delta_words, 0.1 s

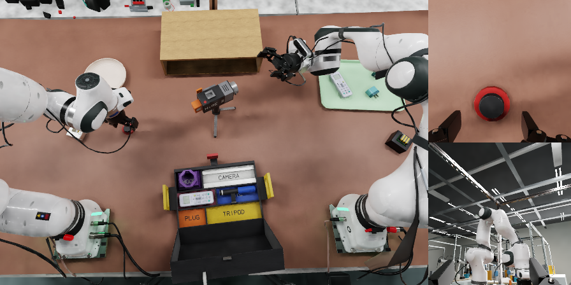R 181 779 570, -77 -50 -39, -45 0 89, 90. L -383 1008 419, -1 100 -1, 98 0 -19, 76. Camera 1048, 0 94 33, 100 0 0

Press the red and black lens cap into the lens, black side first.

R right 0 close 1 L down 17 away 6 tipaway 0 close 1
